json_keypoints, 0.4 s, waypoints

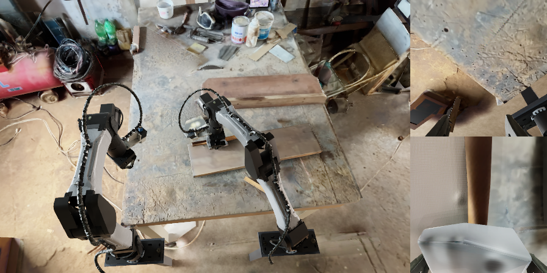R 435 -40 52, 4 2 -100, 99 13 4, 92. L 281 293 193, -1 0 -100, -70 -71 0, 54. Camera -87 18 975, 50 -2 -87, -5 -100 -1
{"right": {"points": [430.4, -42.8, 172.4, 379.8, -47.6, 50.1, 490.6, -32.5, 54.9]}, "left": {"points": [282.0, 292.9, 312.9, 255.3, 266.7, 193.1, 306.9, 319.4, 192.8]}}

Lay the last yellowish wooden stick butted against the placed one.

{"right": {"points": [428.4, -43.4, 178.9, 374.5, -50.7, 57.9, 486.5, -34.4, 59.9]}, "left": {"points": [281.9, 293.0, 313.0, 255.1, 266.7, 193.1, 306.9, 319.7, 192.8]}}
